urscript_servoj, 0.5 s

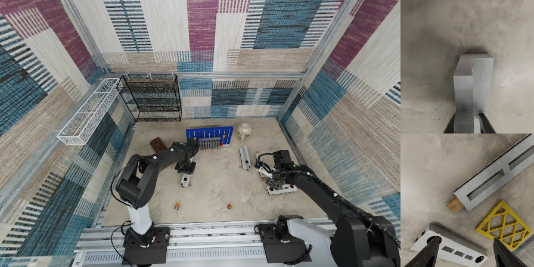R joints 0 68 37 -42 9 -53, 233 -330 61, 28 -15 -95, 74 -60 31, 63. L joints -30 109 72 -52 0 -14, 296 134 29, 1 -1 -100, -28 -96 0, 26. Camera -46 56 799, 63 -1 -77, -3 -100 -1
servoj([0.0031, 1.1899, 0.6487, -0.7320, 0.1577, -0.9208]) # right
rq_move(80) # right
servoj([-0.5192, 1.9040, 1.2537, -0.9021, -0.0060, -0.2443]) # left
rq_move(183) # left

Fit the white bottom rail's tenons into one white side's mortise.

servoj([-0.0003, 1.1863, 0.5656, -0.4403, 0.0945, -0.4572]) # right
rq_move(79) # right
servoj([-0.5178, 1.9195, 1.2449, -0.8896, -0.0098, -0.2434]) # left
rq_move(184) # left
